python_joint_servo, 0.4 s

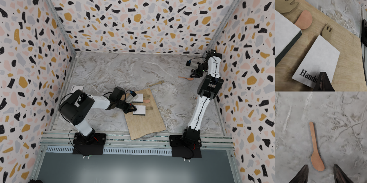R joints -20 148 142 -81 -23 -91, 499 -414 59, 18 35 -92, 94 -33 6, 44. L joints -36 94 32 9 41 -2, 198 22 40, -2 -80 -60, -75 -39 54, 0. Camera -190 14 960, 50 -1 -87, 2 -100 2
right.servo_j([-0.342, 2.590, 2.478, -1.411, -0.399, -1.585])
right.gripper.move(0.044)
left.servo_j([-0.622, 1.644, 0.558, 0.151, 0.719, -0.027])
left.gripper.move(0.000)

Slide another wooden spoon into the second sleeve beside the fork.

right.servo_j([-0.373, 2.604, 2.467, -1.477, -0.428, -1.634])
right.gripper.move(0.045)
left.servo_j([-0.629, 1.642, 0.558, 0.136, 0.691, -0.029])
